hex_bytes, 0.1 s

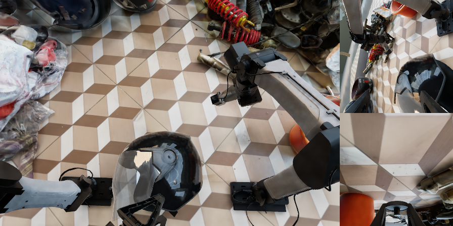R 271 609 267, 35 93 7, -18 -1 98, 31. L -24 387 -68, 62 47 62, 3 78 -62, 71. Camera 725, -1 95 32, 100 1 0

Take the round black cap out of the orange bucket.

8D78D577C7B87FE75BBBA7977038627BF79268B4F1
